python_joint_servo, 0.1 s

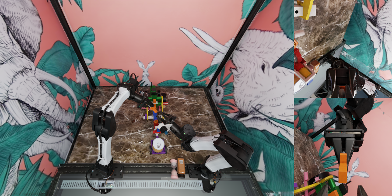R joints 44 86 21 77 -5 -56, 276 -21 232, 65 73 21, 30 -50 81, 36. L joints -19 116 109 -71 63 -37, 346 23 233, -21 -87 -44, 29 -49 82, 6. Camera -118 71 880, 63 -2 -77, 0 -100 2
right.servo_j([0.770, 1.500, 0.360, 1.352, -0.079, -0.978])
right.gripper.move(0.036)
left.servo_j([-0.339, 2.028, 1.907, -1.232, 1.092, -0.642])
left.gripper.move(0.006)

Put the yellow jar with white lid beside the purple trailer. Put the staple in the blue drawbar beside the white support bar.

right.servo_j([0.774, 1.544, 0.429, 1.323, -0.076, -0.977])
left.gripper.move(0.000)
